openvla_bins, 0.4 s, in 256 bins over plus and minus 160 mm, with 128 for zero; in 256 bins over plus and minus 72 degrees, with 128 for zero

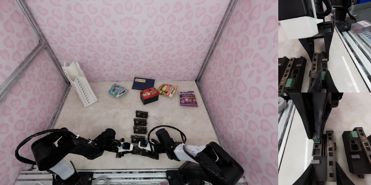R 27 357 828, -78 36 51, 8 -76 65, 41. L -35 343 798, 91 31 26, -13 83 -53, 10. Camera 880, -1 -65 -76

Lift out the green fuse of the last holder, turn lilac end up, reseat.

128 128 128 129 128 128 0 130 127 134 122 120 133 0
